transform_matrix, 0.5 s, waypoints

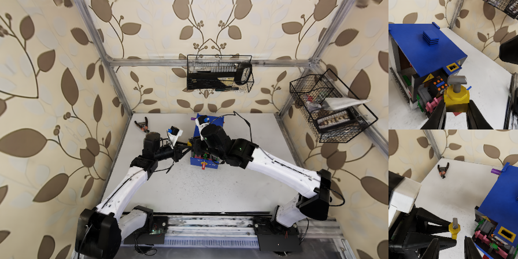R 280 75 316, 65 54 -54, 47 -84 -27, 27. L 290 109 244, 46 -83 -32, -75 -56 35, 25. Camera -127 70 889, 63 1 -78, 1 -100 -1
right matrix: 0.595 0.471 0.651 0.280 0.076 -0.840 0.538 0.075 0.800 -0.270 -0.535 0.316; gripper: 0.027
left matrix: 0.469 -0.752 0.464 0.290 -0.074 -0.556 -0.828 0.109 0.880 0.353 -0.317 0.244; gripper: 0.025

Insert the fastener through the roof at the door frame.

left matrix: 0.402 -0.781 0.477 0.290 -0.058 -0.542 -0.838 0.108 0.914 0.309 -0.263 0.263; gripper: 0.000
